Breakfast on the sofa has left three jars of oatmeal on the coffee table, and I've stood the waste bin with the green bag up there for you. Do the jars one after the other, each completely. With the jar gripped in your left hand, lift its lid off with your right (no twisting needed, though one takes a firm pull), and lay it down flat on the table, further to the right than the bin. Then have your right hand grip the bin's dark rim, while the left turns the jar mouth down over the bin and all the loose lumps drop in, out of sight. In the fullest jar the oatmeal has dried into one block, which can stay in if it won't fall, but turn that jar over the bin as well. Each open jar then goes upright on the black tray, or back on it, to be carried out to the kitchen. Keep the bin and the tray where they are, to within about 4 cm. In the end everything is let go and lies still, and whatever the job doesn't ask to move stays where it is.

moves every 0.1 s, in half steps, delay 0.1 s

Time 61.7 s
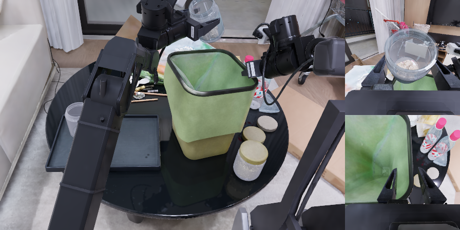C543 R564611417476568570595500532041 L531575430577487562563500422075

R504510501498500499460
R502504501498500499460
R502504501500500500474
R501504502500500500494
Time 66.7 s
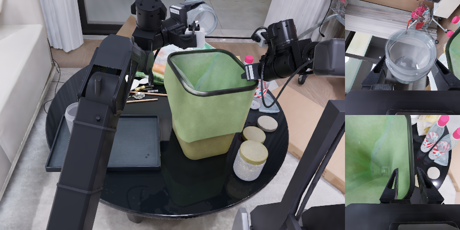C543 R564614417477569568594499533049 L525576428578491562517598492075

R502470492502500501509 L423512485482496503490
R503448488 L421518486482496503490
R507436483503498503500 L426522484479496502490
R508436479505494504500 L428526484477496500490
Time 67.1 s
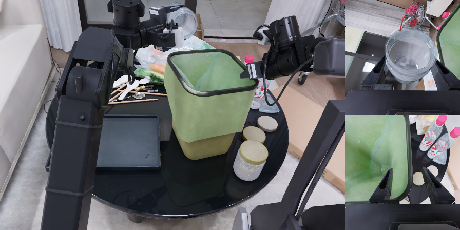C543 R566608416477569569595499532057 L511580425577501563515597480075

R514444473505488504500 L430532485475494499490
R522450467505484504500 L431538485473494499490
R531462463505482504500 L438544485470494496490
R535466462507480504500 L441548488471492494490
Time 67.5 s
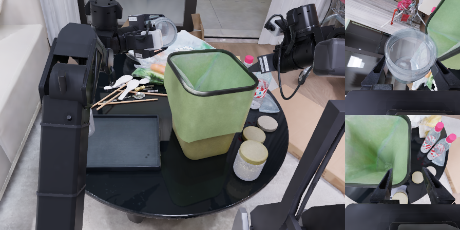C543 R569600409468567567590500543057 L499587422576511564518591463075

R538470459508478502540 L447554487469490491490
R538472459507476504540 L453560489466490488490
R536472460505478504529 L461566489464488488490
R535474464505480504510 L467572493464488486490
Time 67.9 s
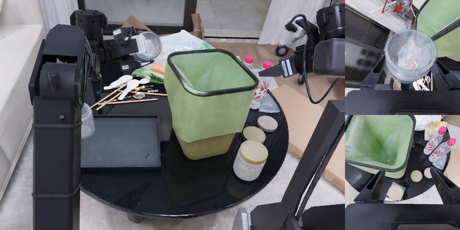C543 R575597402456565562582500558098 L490598419573520566527579446075

R531476465505480504500 L476578496465486484490
R532478467505482504500 L480582497465484484490
R529478471505484504500 L488580497467484483490
R526480472505484504500 L492578498467484483490
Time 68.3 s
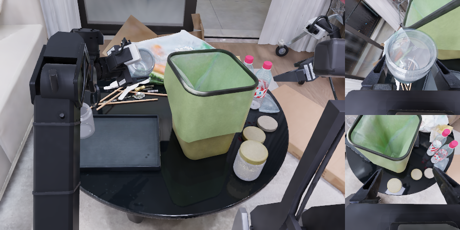C543 R580593395446562557573500569100 L487613419569528567542560432075

R524482473505484504500 L498578499467484483490
R523484475505486504500 L500578500468484481490
R520486479503488503500 L502578499470486481490
R518488480501490502500 L502580499470484481490
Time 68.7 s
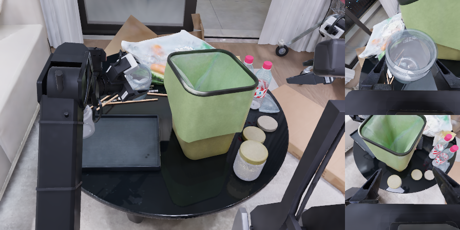C543 R584591391439559553565500576100 L486627419565534568557537427075

R515488483501490502500 L501580498470482481490
R515488483503492503500 L503580497470484481490
R512490487504494501500 L502580499472484482490
R510490486502494501500 L502578499475484485490
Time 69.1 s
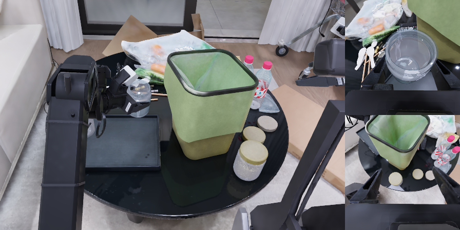C543 R587589388435558550560500580100 L485642419562539568570513430075

R505492491 L502572499482490489490
R503494497 L503562497490494493490
R500494500 L502550499493494496490
R500494500 L502528501
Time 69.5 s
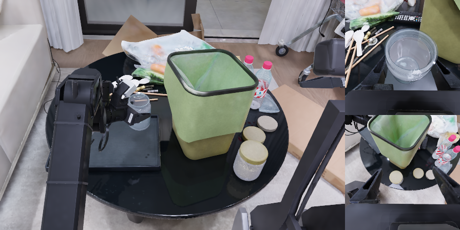C543 R588589387434558548559500581100 L485654419559542569575502434075

R500494500 L504522499497500497490
R500494500 L502520501
R501496498 L502522501
R500496500 L502520501
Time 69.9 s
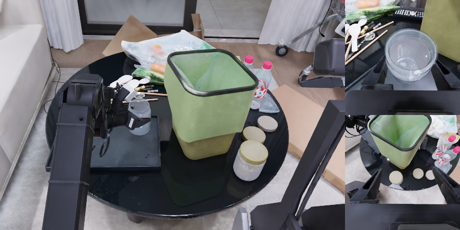C543 R588589387434558548559500581100 L485659418559543568575500434075

L501516502
L503514503
L503514503
L504514501498498499490
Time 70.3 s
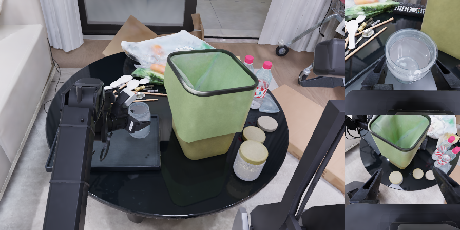C543 R588589387434558548559500581100 L485662419559543568575500434075

L504508501
L504504501
hold
hold
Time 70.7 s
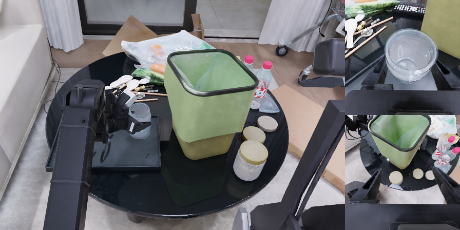C543 R588589387434558548559500581100 L486662419559543568576500435075

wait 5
L501502498500500500527
L501502498500500500527
L499502498500500500521
L499502498498500499505
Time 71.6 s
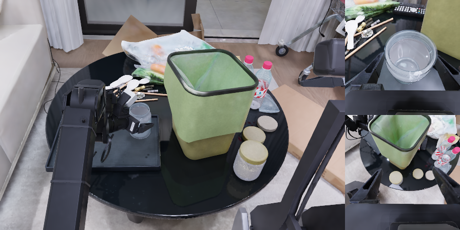C543 R588588387434558548559500581100 L486662419559542569575501434099

hold
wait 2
L485474486
L473446472
L464420457
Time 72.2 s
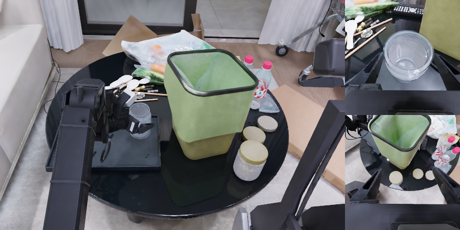C543 R588588387434558548559500581100 L485658416560542568575500434100

L462414450
L487440440498494501500
L511464437495492503500
L535488435493492504500
